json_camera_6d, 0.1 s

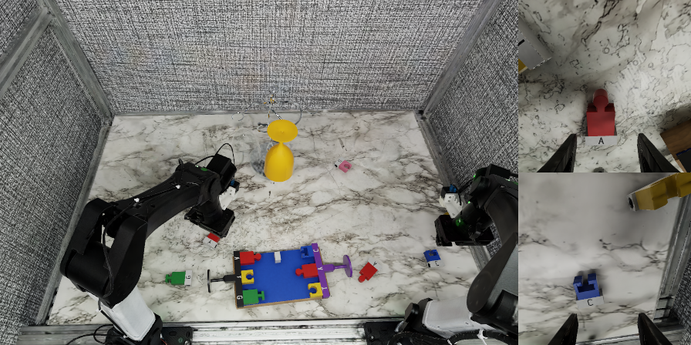R 486 175 803, 10 56 82, 99 -4 -10, 53. L -117 151 856, 4 56 82, 88 38 -30, 54. Camera 844, 0 -57 -82
{"right": {"position": [0.486, 0.175, 0.803], "rotation": [0.020, -0.827, 0.562, 0.994, -0.041, -0.096], "gripper": 0.053}, "left": {"position": [-0.117, 0.151, 0.856], "rotation": [0.482, -0.733, 0.479, 0.875, 0.380, -0.300], "gripper": 0.054}}

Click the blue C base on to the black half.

{"right": {"position": [0.469, 0.195, 0.815], "rotation": [-0.140, -0.814, 0.564, 0.990, -0.116, 0.078], "gripper": 0.054}, "left": {"position": [-0.121, 0.149, 0.853], "rotation": [0.475, -0.729, 0.493, 0.880, 0.386, -0.277], "gripper": 0.054}}
